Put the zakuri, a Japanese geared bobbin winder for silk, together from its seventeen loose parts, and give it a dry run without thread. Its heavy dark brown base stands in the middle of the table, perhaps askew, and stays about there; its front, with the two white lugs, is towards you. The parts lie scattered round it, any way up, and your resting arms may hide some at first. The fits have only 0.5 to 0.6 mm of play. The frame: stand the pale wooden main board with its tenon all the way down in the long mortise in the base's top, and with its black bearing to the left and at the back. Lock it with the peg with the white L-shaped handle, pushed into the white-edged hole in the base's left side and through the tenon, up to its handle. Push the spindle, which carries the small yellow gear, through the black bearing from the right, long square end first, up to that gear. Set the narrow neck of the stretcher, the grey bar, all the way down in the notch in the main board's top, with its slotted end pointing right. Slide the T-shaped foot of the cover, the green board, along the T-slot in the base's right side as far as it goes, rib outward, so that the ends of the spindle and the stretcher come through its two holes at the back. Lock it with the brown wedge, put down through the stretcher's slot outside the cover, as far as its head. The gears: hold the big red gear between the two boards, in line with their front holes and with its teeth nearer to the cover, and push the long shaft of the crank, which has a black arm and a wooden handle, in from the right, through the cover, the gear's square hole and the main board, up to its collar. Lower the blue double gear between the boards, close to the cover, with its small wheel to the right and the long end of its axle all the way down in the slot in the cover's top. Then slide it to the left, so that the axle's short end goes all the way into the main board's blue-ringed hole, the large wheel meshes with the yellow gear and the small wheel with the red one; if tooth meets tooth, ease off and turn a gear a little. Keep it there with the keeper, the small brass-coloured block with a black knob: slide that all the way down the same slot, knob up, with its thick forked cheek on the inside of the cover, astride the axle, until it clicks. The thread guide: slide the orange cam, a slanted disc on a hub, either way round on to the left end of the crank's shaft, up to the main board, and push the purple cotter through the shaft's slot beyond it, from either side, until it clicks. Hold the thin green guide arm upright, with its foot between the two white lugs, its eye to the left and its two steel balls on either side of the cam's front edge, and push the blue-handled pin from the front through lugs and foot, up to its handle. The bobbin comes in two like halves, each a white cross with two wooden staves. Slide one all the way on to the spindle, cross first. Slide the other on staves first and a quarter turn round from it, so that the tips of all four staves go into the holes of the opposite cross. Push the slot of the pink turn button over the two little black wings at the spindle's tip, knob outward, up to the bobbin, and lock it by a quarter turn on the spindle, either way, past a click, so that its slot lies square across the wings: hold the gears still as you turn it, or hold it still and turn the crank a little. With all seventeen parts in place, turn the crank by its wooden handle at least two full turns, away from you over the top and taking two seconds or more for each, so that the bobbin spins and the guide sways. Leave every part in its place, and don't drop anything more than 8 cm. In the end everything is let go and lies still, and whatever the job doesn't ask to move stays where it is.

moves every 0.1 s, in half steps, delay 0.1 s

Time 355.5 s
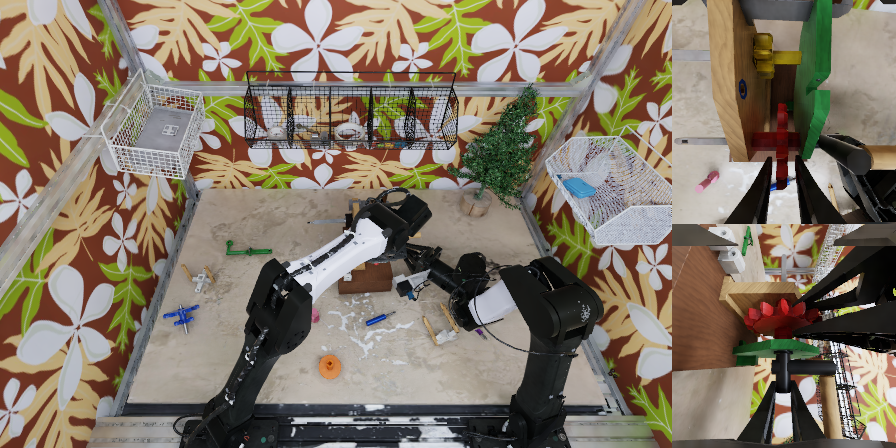C550 R542684387430499571500400499015 L527682381500587548600497505020

R498500494501500502490
R503500497501502502490
R507500499501504502490
R507500499
R507500499
R506500498
R506500498
R506500498
R506500501
R506500501
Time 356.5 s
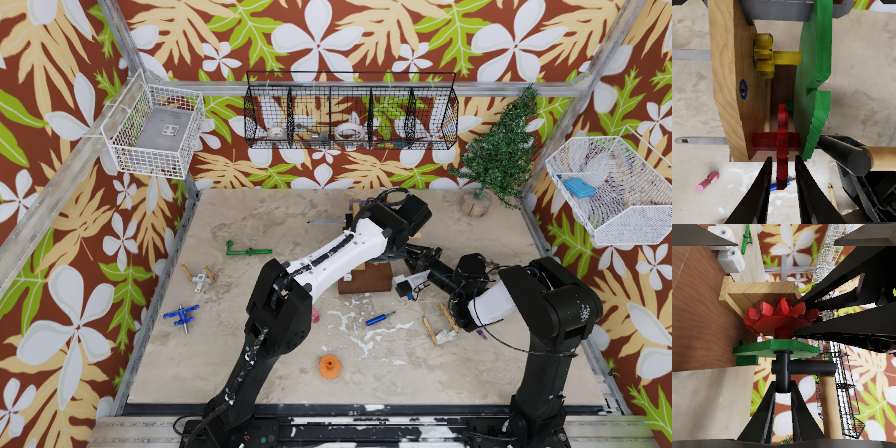C550 R543684387430499572500400499015 L527682381500587548600497505020

R506500501
R504498499
R503498500
hold
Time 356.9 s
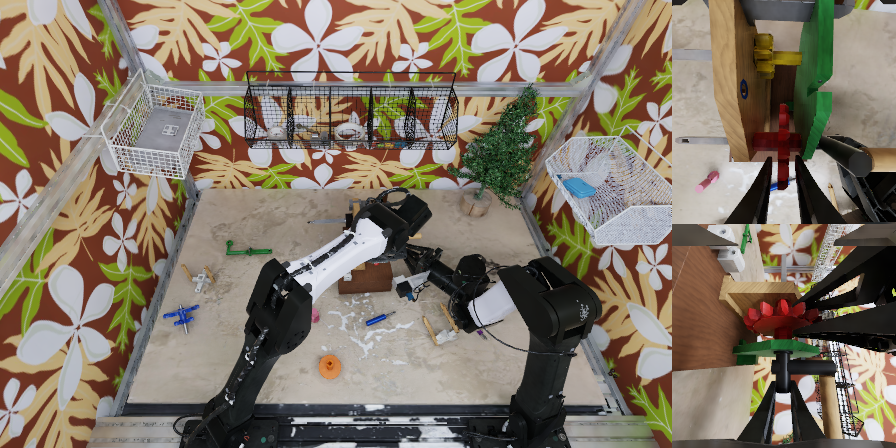C550 R543684387431499572501400499015 L527682381500587549600497505020

hold
R503498500500500500522
R503498500500500500522
R501500502500500500518
R503508503
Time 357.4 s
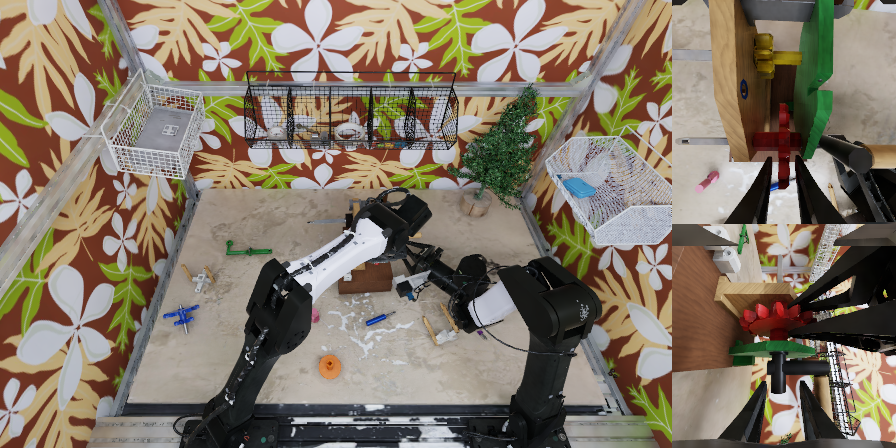C550 R543683386430497572502400497035 L527682381500587549600497505020

R503510503
R503510503
R503510503
R503510503
R503508503
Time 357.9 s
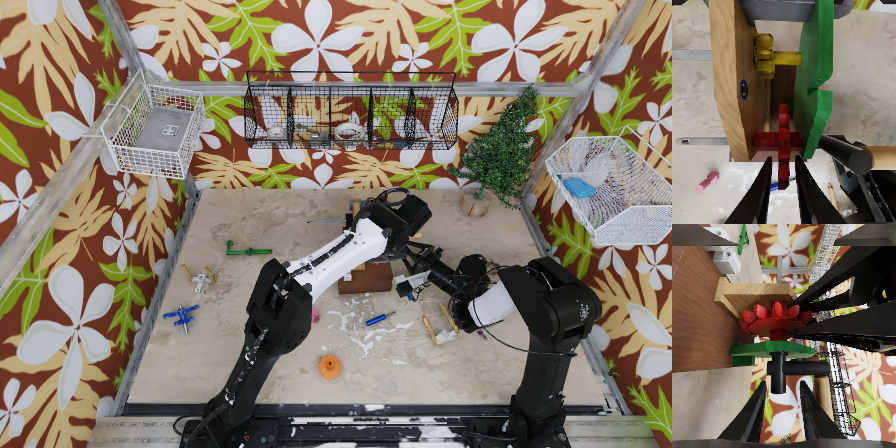C550 R543683386430497572502400497035 L527682381500587549600497505020

R503504503
hold
hold
hold
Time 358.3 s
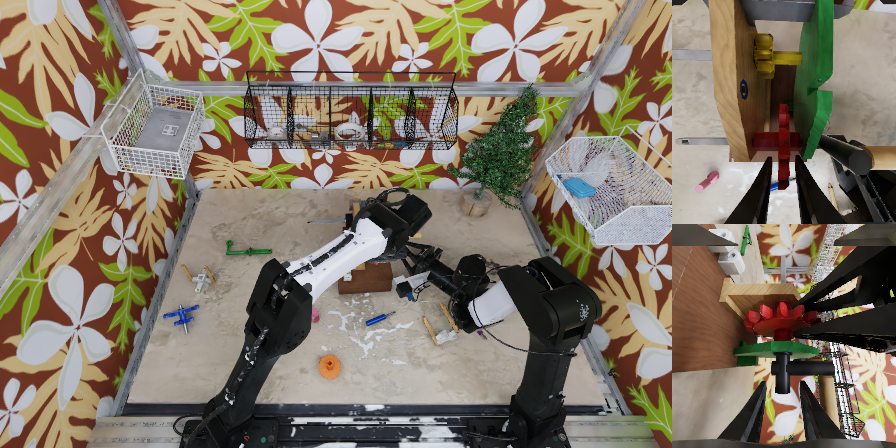C550 R543684386430499572501400499035 L527682381500587549600497505020

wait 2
R510496490 L497484487
R516496479 L496468475498500501500
R524498473 L495444468500502503500
R529492472 L496426463500504503500
R519486479508500501500 L456432487502514512500
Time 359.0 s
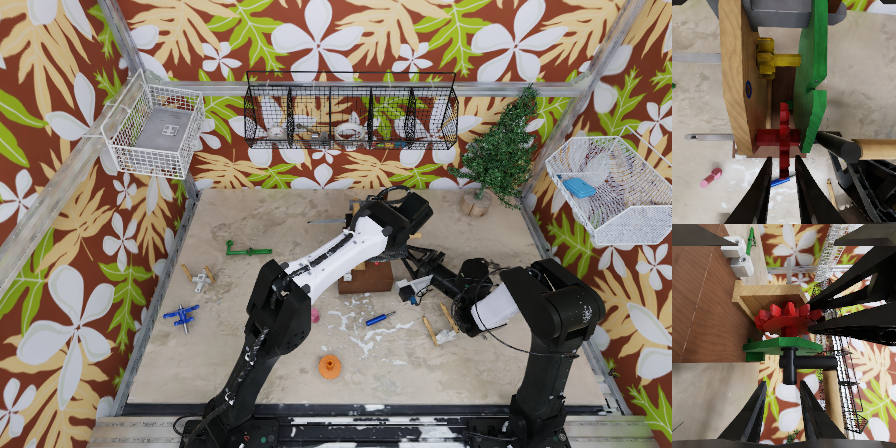C550 R545686384431501572500400502035 L527678380501587549600497505020

R509484485508498501500 L412450512500524523500
R501482492508498501500 L364478532499532534500
R499484493506498501500 L336500548497534541500
R501484494506498501500 L332516543495540542500
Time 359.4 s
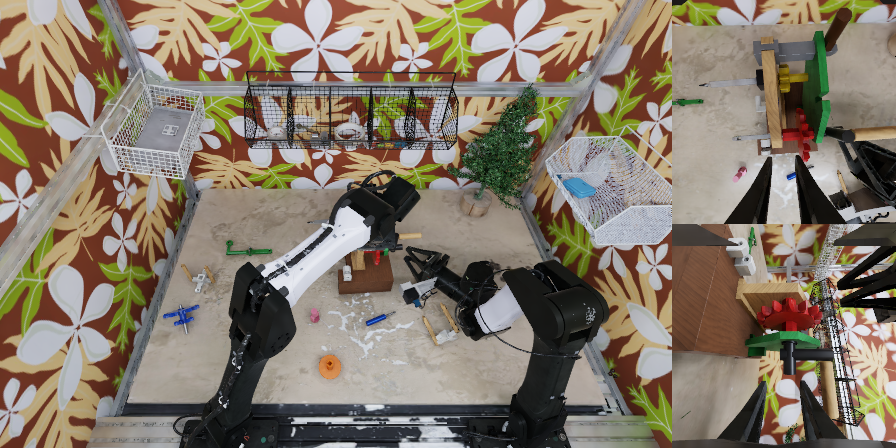C550 R547686383431501572500400501035 L515669382499586550600504496020

R501486494506498501500 L345518537495546542500
R501490494 L352522524497548541500
R502496496 L354522517497550541500
L352526504497550541500
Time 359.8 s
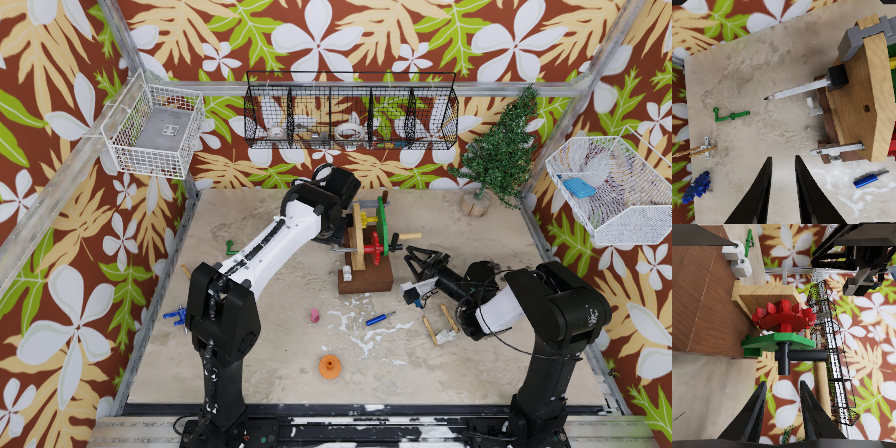C550 R546684382430499572501400499035 L486672387489587548595523480020

L354528497497550541500
L355534486494550541500
L359538478493550542500
L364542465491550543500
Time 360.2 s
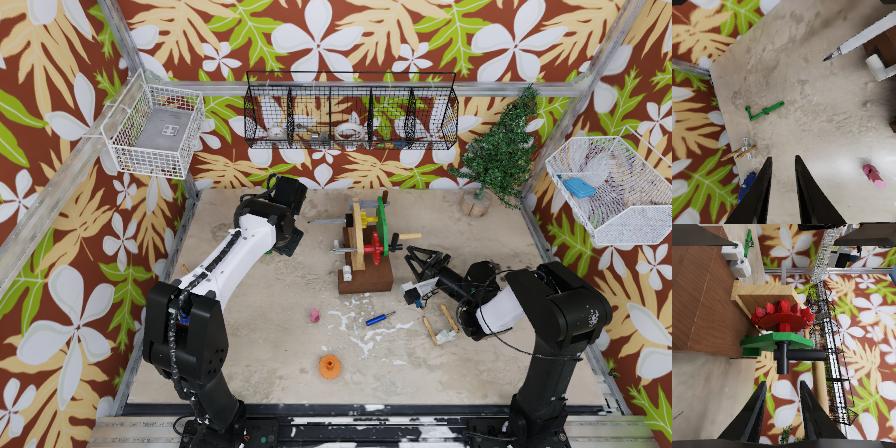C550 R547684382430498572501400498035 L459676384481586547584539462020

L368548454491550543500
L375552444490550544500
L380554437488550546500
L391558428485550545500
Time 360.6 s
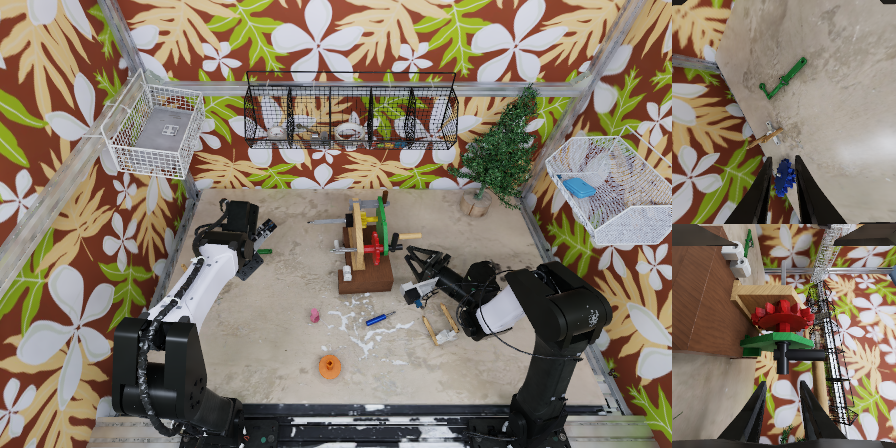C550 R547684382430498572501400498035 L435684373471585545565552445020

L396562422484550547500
L411564418483546542500
L424564418481542541500
L449552436487534531500
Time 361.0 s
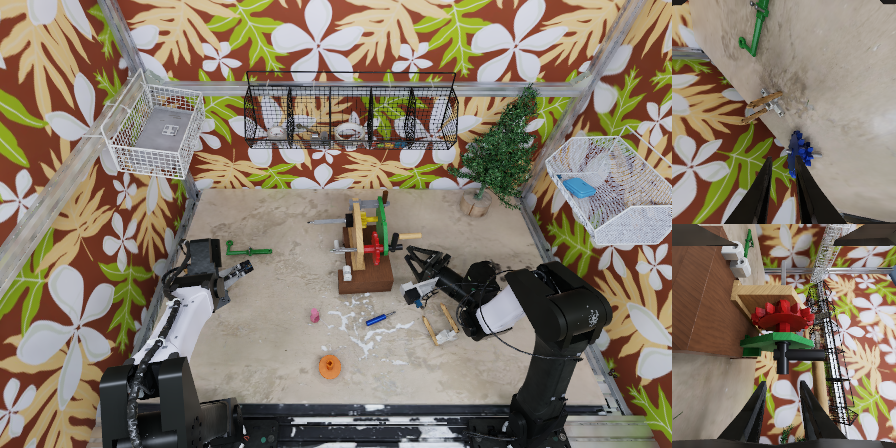C550 R547684382430498572501400498035 L417694357461582542543556430020

L465542454488528523500
L485524481493522513500
L496514498498516507500
L504512502498510501500
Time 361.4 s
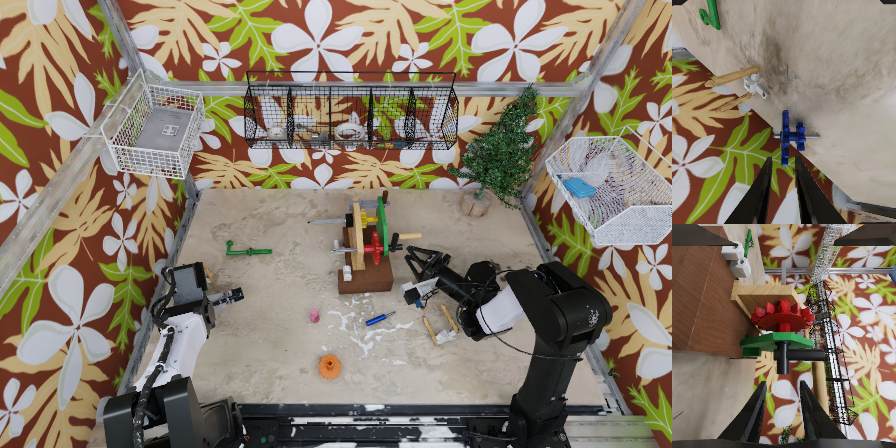C550 R547684382430498572501400498035 L410699349456580541528556422020

L504514499499506498500
L505516496
L506516495
L505516493
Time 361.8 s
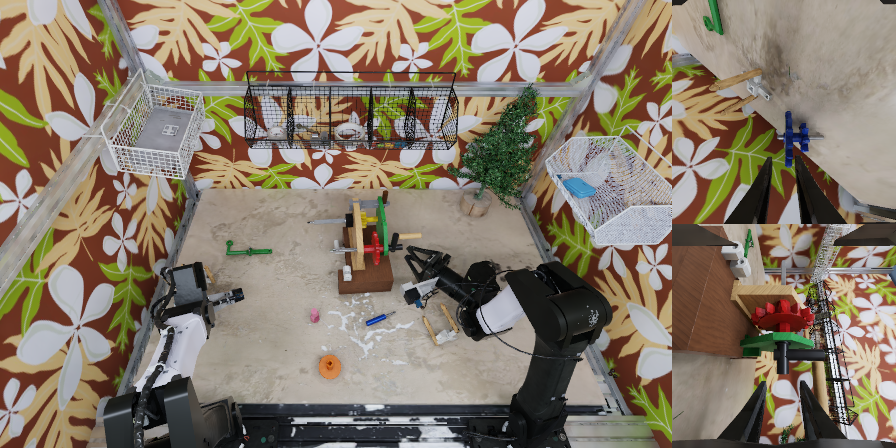C550 R547684382430498572501400498035 L410699350456579543525557422020

L502512496
L502506499
hold
hold
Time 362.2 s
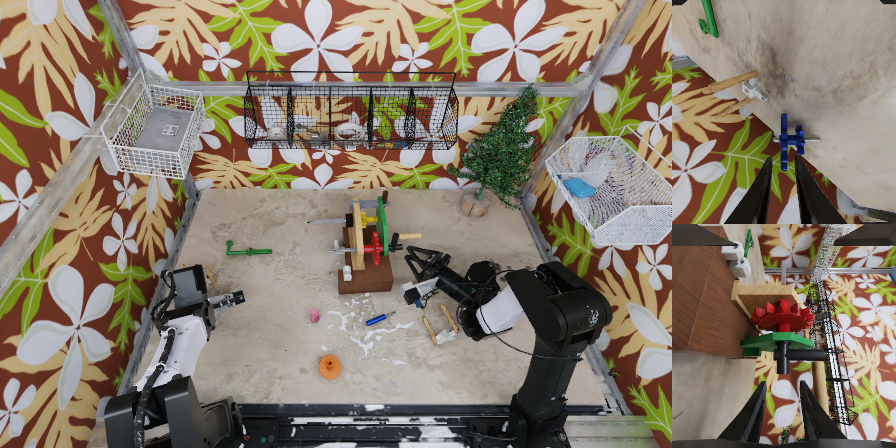C550 R547684382430498572501400498035 L411700349458580543525556421020

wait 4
L497508505500500500509
L492514512501500502509
L488518514503500500505
L487518516
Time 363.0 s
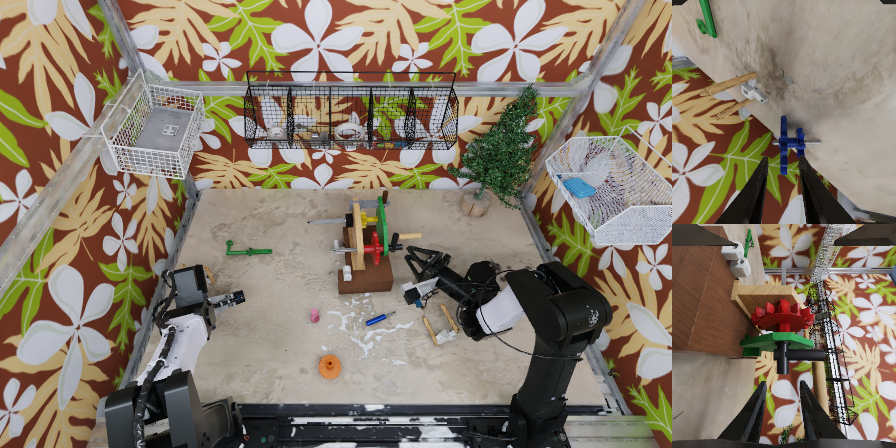C550 R547684382430498572501400498035 L411702350458580543526556421029

L485514517
L485514520
L485516520
L485516520
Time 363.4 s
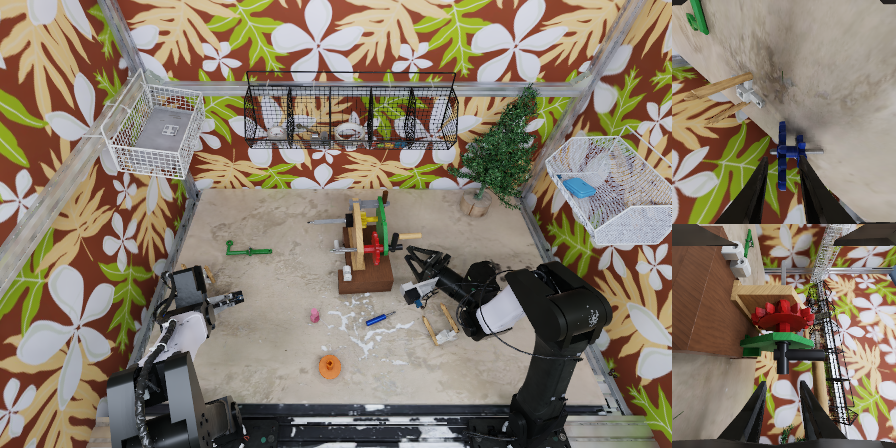C550 R547684382430498572501400498035 L409705352458580543526556421029

L485518517
L486518514
L489510512
L493504508
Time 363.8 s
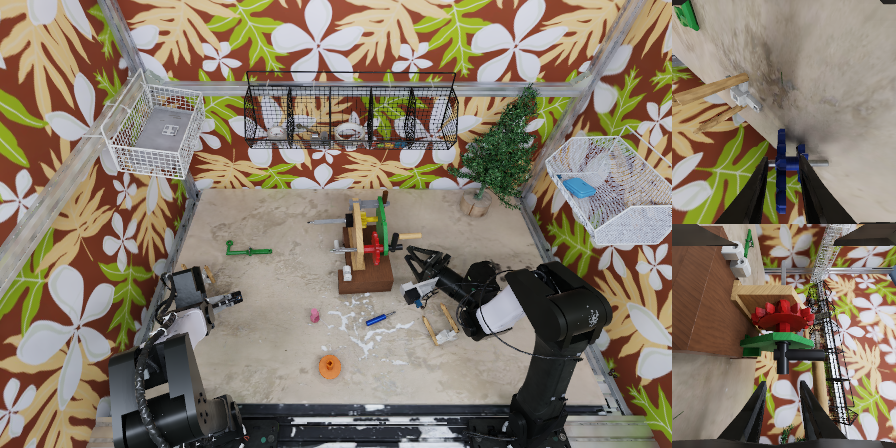C550 R547684382430498572501400498035 L407709354458580543526556421029

L496496508
L497498505
hold
L498500501498500501472
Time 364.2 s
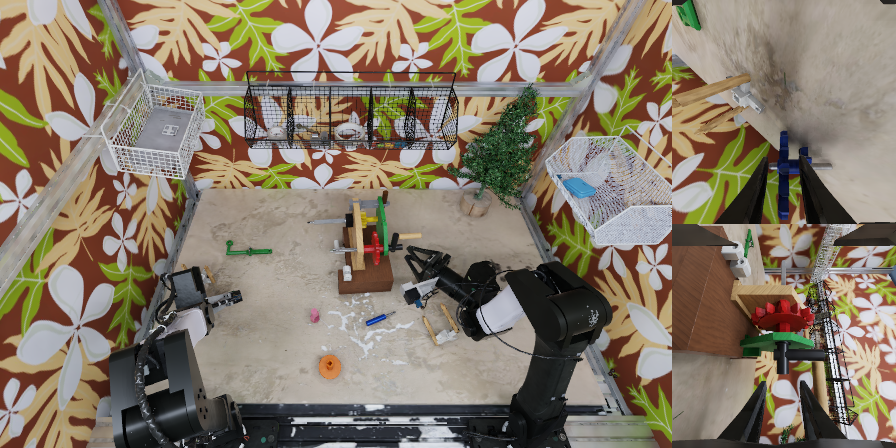C550 R547684382430498572501400498035 L407709355458579544526557422029

L497500500498500501472
L497500500498500501489
L497500500498500501492
L497500500498500501492
